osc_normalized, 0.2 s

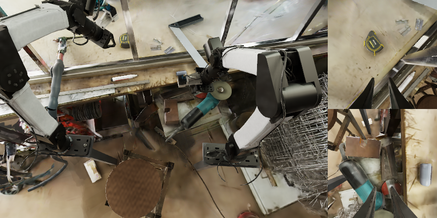R 273 -176 140, -1 38 -92, 97 23 8, 32. L 419 186 232, 36 -27 -89, -55 -83 3, 31. Camera -101 -67 823, 37 2 -93, 6 -100 0

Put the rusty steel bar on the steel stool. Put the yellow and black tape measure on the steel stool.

[-0.024, -0.014, -0.101, 0.001, 0.003, -0.006, 0.33, 0.143, -0.055, -0.031, 0.022, 0.061, 0.211, 0.32]
